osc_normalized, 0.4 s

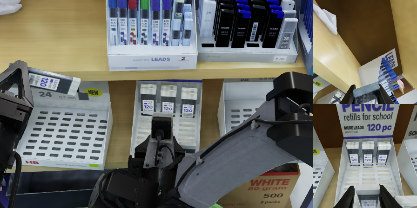R 216 -11 95, 98 -9 -19, -9 -100 -1, 38. L 179 198 302, 97 -15 19, -24 -39 89, 32. Camera -251 9 717, 67 -1 -74, -1 -100 1

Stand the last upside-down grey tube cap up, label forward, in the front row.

[0.001, -0.001, 0.000, 0.000, 0.000, 0.000, 0.17, 0.000, 0.000, 0.000, 0.000, 0.000, 0.000, 0.40]
